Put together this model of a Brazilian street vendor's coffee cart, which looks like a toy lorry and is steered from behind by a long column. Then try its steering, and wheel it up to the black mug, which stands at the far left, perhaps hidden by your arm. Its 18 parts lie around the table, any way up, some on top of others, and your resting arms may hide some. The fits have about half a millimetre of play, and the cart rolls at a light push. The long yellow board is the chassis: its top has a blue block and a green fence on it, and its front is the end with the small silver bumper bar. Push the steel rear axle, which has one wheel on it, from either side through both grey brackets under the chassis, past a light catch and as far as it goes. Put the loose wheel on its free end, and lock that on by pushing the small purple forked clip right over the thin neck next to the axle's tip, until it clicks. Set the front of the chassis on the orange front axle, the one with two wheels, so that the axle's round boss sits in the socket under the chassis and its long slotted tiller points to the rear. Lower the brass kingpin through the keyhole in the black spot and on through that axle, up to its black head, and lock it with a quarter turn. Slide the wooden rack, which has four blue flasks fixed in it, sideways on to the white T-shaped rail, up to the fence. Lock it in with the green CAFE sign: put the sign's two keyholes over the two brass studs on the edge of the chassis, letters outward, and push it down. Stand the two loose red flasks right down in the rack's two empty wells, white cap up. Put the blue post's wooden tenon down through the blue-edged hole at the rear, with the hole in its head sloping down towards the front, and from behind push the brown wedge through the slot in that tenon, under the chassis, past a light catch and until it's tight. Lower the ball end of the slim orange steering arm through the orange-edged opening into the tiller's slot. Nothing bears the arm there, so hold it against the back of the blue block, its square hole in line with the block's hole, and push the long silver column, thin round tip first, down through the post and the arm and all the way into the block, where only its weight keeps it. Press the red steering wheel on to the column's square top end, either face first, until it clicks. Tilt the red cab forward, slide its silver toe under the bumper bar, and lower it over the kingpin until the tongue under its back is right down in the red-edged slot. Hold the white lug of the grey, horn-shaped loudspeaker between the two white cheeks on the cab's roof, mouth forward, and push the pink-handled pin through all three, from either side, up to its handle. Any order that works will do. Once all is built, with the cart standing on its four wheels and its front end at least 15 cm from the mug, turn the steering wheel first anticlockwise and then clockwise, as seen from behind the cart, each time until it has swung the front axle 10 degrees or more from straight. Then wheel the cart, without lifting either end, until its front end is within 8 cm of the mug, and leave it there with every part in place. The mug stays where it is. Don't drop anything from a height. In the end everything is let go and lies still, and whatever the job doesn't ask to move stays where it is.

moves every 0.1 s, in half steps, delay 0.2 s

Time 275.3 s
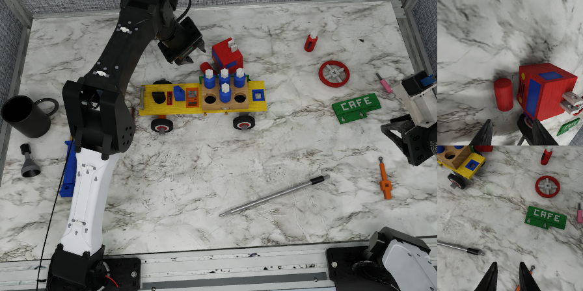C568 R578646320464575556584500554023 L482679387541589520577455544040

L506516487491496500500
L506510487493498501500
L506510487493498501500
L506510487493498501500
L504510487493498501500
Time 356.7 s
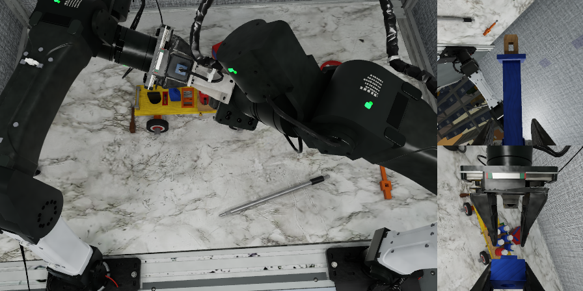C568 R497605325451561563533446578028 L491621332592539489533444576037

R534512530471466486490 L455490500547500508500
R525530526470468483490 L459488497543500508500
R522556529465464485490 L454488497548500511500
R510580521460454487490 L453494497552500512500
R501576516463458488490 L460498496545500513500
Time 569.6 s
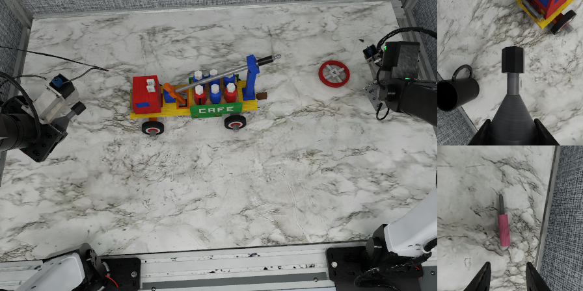C568 R607685365543575550577441523036 L417648322509589545575524438042

L569462550506558492490
L569466554506558492490
L571472560507558490490
L573476565507558490490
L555480547507542490490
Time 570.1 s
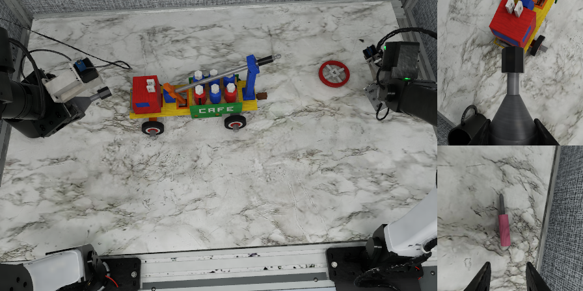C568 R607685365543575550577441523036 L429643333526588540549523416042

L555488547507540490490
L554490549509540491490
L557492555509538491490
L553498551507534490490
L545498545507528490490
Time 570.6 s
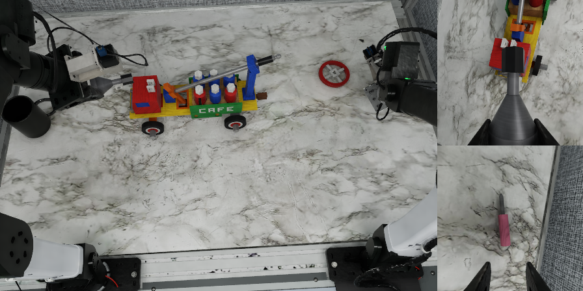C568 R607685365543575550577441523036 L438644344537587533527524407042

L538496541509522491490
L533494537509520491490
L530492530507516490490
L527490527507514490490
L525490526507512490490
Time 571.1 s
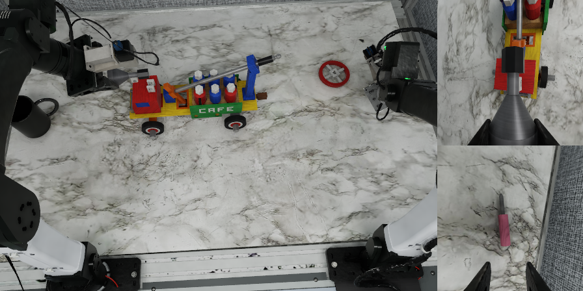C568 R607685365543575550577441523036 L443647350542586529515525404042

L526490524506512492490
L526490524506512492490
L524490523506512492490
L521490517504510491490
L518488513504508491490
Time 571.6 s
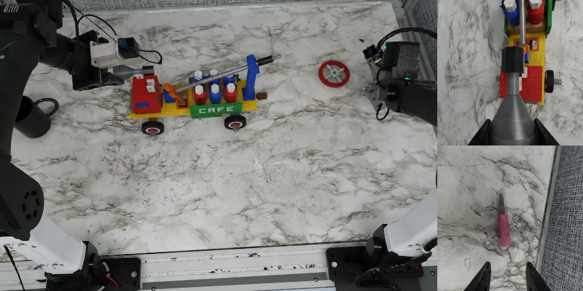C568 R607685365543575550577441523036 L445648353545585528511526404042

L517486511504506493490
L515486510504504493490
L515486510504504493490
L513488509504504493490
L512488508504504493490
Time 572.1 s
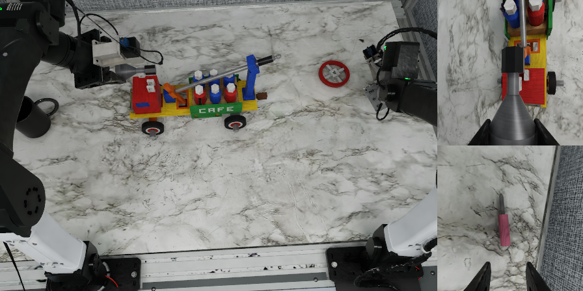C568 R607685365543575550577441523036 L446647354546584528509527404042

L509494504
L505496503
hold
hold
hold
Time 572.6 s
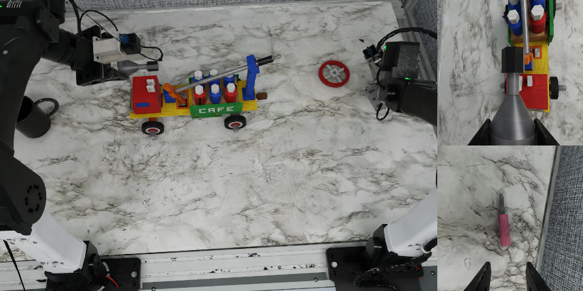C568 R607685365543575550577441523036 L447646355549582528509528404042

hold
R507514508502498501500
R514524516504496502500
R513524518503496504500
R510522521503494504500
R504514524505494503500
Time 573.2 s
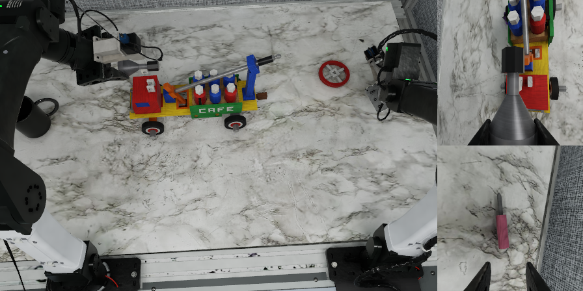C568 R610688365544575549577440523036 L447646355549582528508528404042

R502512528507494504500
R503510526507494504500
R502502523507496504500
R501500525507496504500
R501500525505496503500
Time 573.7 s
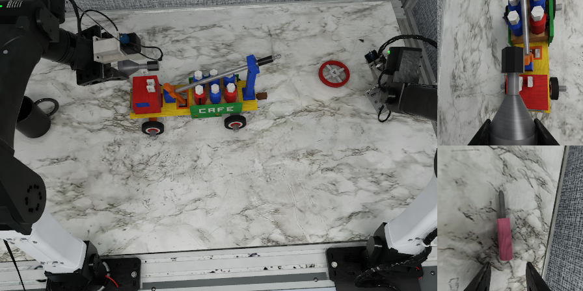C568 R612692367543576550577441524036 L447646355549582528508528404042

R503504526505496503500
R502502528506496501500
R500502522
R498502517
R496502513
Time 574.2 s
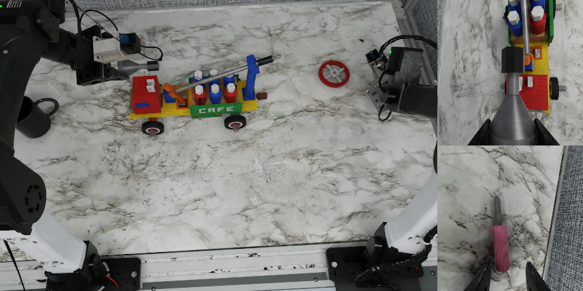C568 R613693369543575551577440523036 L447646355549582528508528404042

R496502512
R496502509
R496502504
R497502501
hold
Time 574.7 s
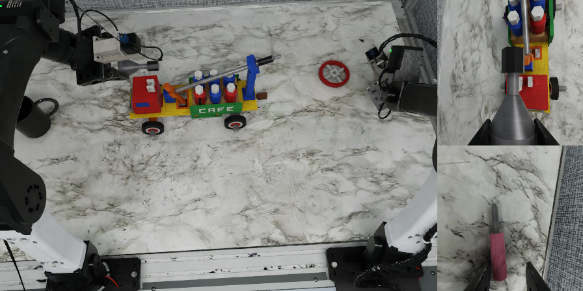C568 R613693371542574553577440523036 L447646355549582528508528404042

hold
R496502498499500502464
R496502498499500502464
R500498500500502500485
R502494501501502498487
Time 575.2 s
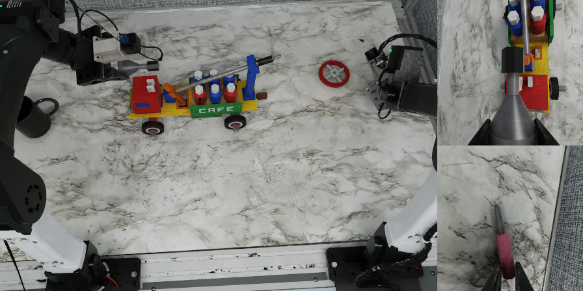C568 R612694371540575552577441524013 L447646355549582528508528404042

R502494501501502498488
R502494501501502498488
R502494501
R502494501
R502494501
R502494501
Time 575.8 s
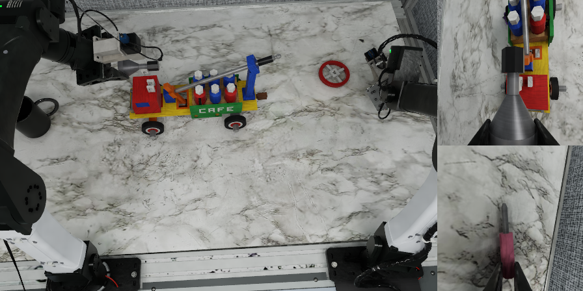C568 R612694371540575552577442524013 L447646355549582528508528404042

R502494501
R502494501
R502496501
R502494501
R502494501
R502494501
R502496501
R501496503
R501496503
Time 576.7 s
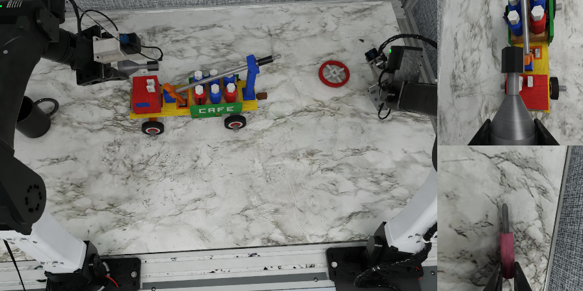C568 R613694370541575552577441524012 L447646355549583528508528404042

R499496502
R501496503
R499496502
R501496503
R499496502
R501496503
R499496502
R501496503
R499496502
R499496502
R499496502
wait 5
R501474498 L503530499
R501446498 L505560498
R496422494 L504558496
R493410487502500501490 L504530496
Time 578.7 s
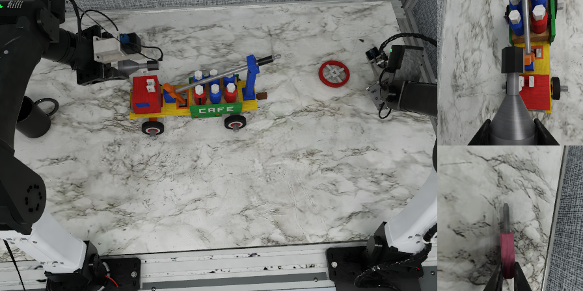C568 R613691371541574553577441523012 L447650355549583528508528404042

R492438480 L503498504506500501490
R486450471495500502490 L502494501
R478456467496500504490 L503496495
R471444463497498505490 L501496494
R478456473 L502498492
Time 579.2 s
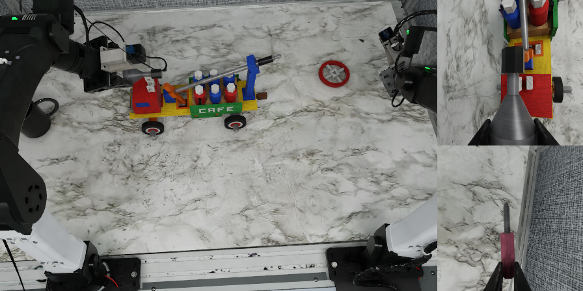C568 R612673370541571557577439519012 L448654355549583528508528404042

R470456474501500507490 L502498492
R461460474502500510490 L501496494
R450450471504498513490 L500494496
R462460477504500511490 L499494497
R460460478504500513490
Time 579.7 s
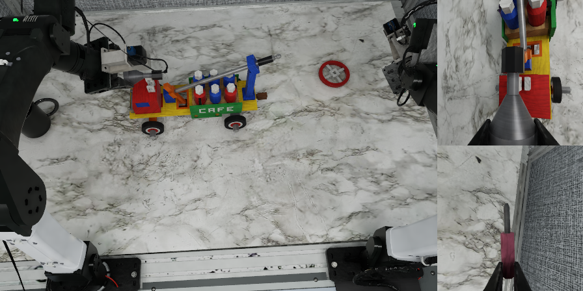C568 R607661366539569561578440517012 L448654355549583528508528404042

R451466478505498518490
R437460473507498521490
R450466480506498519490
R445466481509498522490
R437470482507498526490
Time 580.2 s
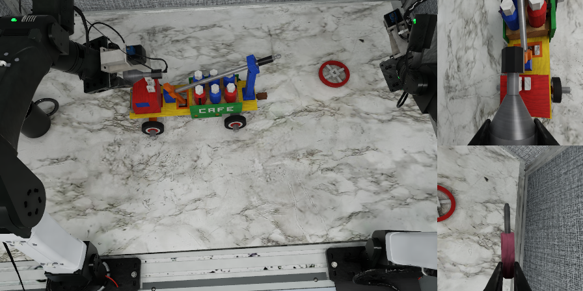C568 R597648362534565568582445512012 L448653354549583529508528404042

R423468480510496529490
R439476483508496524490
R439476483506498528490
R435478483507498530490
R421476483507496535490
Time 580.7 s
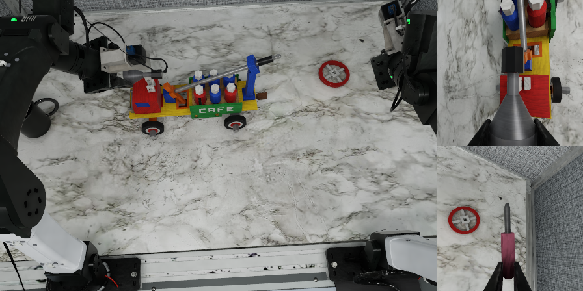C568 R586641359524562575589455509012 L448653354549583528508528404042

R414472480508494538490
R414470480508494542490
R421476483505496538490
R419482484504496542490
R415484482501494543490
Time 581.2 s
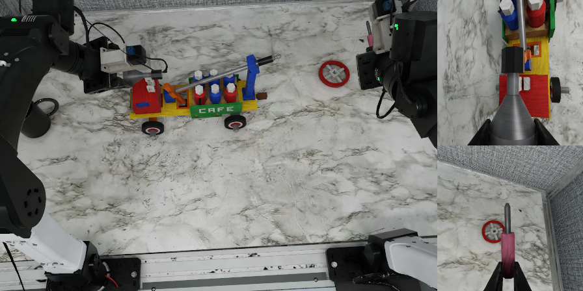C568 R571634355508559581596473510012 L448653354549583528508528404042

R421486483500494540490
R418484481499494542490
R415482482498494544490
R420486485498494539490
R419484484496494540490
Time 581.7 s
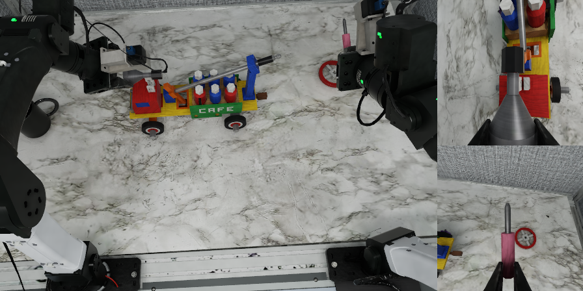C568 R555630351491556582599496514012 L448653354549583528508528404042

R414484484495494542490
R418482486496492540490
R416484485493492541490
R411488485492492543490
R415488487491492540490
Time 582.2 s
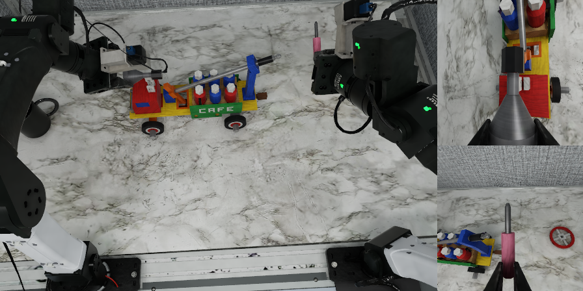C568 R541628347475554580597519518012 L448653354549583528508528404042

R409492486489492539490
R406496487485492539490
R408500488484492537490
R406502487482492536490
R404504486482492536490
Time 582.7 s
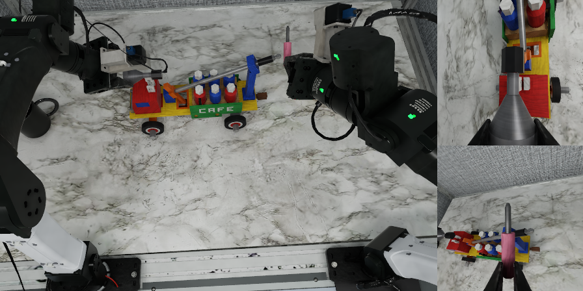C568 R525625342458551575588542521012 L448653354549583528508528404042

R404504486482490536490
R403508483480490535490
R402510482479490534490
R398512481479490534490
R395516481478490531490
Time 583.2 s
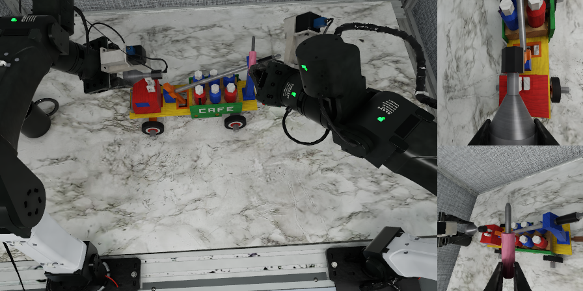C568 R509627338444549567577561520012 L448653354549583528508528404042

R397520482477490529490
R395522481477490529490
R421518488482492522490
R423524489483492521490
R420530489481492520490
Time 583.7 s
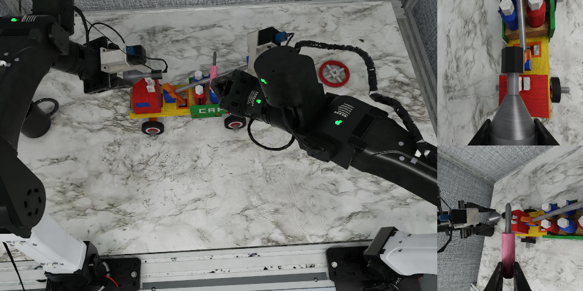C568 R491631333433547557565575515012 L448653354549583528508528404042

R406540487479490519490
R423536489484492514490
R426540492485492513490
R427542495485494513490
R417554497484492514490
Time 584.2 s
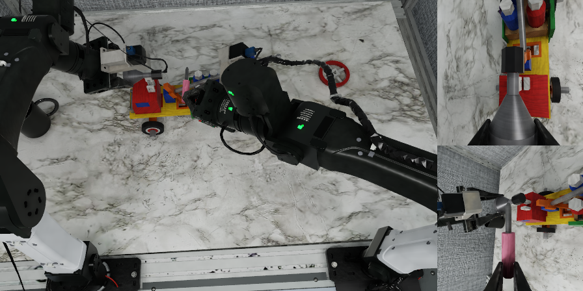C568 R479637330427547550558581508012 L448653354549583528508528404042

R433550496487494509490
R437556500487494507490
R439558505489494508490
R436564508490494506490
R445564504491494504490
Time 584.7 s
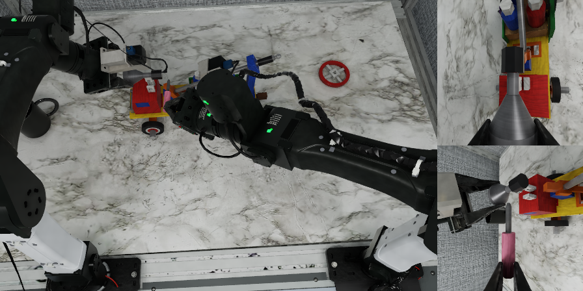C568 R469645330424546545553585502012 L448653354549583528508528404042

R456558503494494504490
R462544505496494504490
R467542508498496504490
R471544508
R475542505
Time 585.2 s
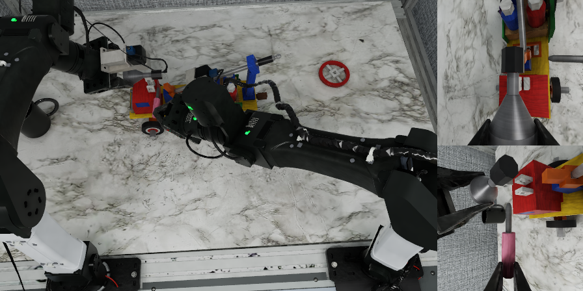C568 R463654332423547543552586499012 L448653354549583528508528404042

R478538505
R480538504496496498490
R480540504
R480540504496496498490
R482538505
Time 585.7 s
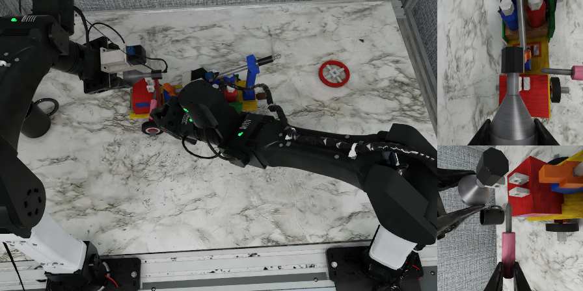C568 R461658333423547543551586499012 L448653354549583528508528404042

R485532504
R486528502
R488524501
R488524501
R488526501
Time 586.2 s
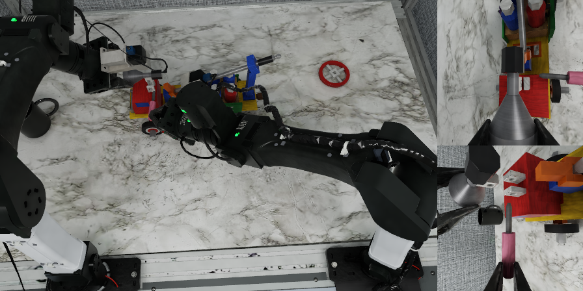C568 R460659333422547542551586499012 L448653354549583528508528404042

R488526501
R491524500
R496516498
R498504499
hold
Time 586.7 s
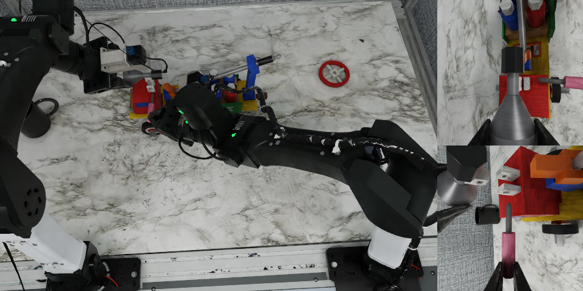C568 R459663333422548541552585498012 L448653354549583528508528404042

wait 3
L499506502
L499510502500498500490
L499516502
L499522502
L498518499
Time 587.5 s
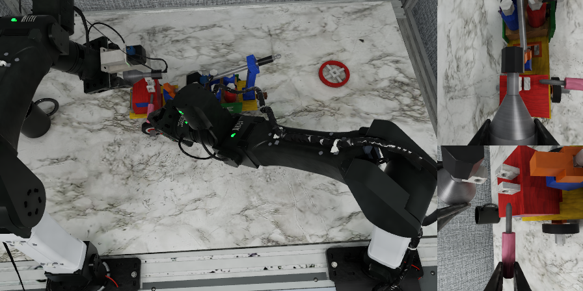C568 R458663333422548541552586499012 L448654354549583528508528404042

L499510502
L499506502
L499504502
L500506500
L500506500
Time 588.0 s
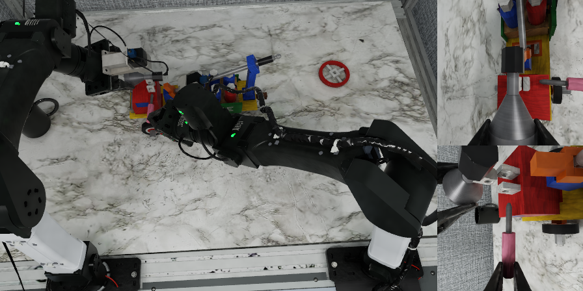C568 R458663333422548541552586499012 L448655354549583528508528404042

L500504500
hold
hold
hold
L500504500
